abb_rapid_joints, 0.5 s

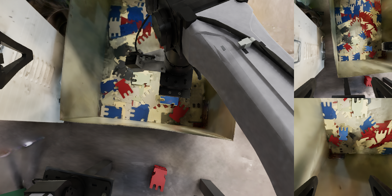R joints 30 120 102 -72 1 -60, 344 -13 377, -1 0 -100, 100 1 -1, 87. L joints 11 78 98 -84 7 10, 278 259 591, 45 -2 -89, 0 -100 3, 92. Camera 207 4 803, 16 11 -98, 16 -98 -8
T_ROB_R: MoveAbsJ [30.4,119.5,102.1,-72.5,0.8,-60.1], vmax, fine, tool0;
T_ROB_R: g_MoveTo 87.4;
T_ROB_L: MoveAbsJ [11.3,77.5,98.3,-84.3,7.3,9.8], vmax, fine, tool0;
T_ROB_L: g_MoveTo 92.0;

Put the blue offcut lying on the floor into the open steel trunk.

Stop;
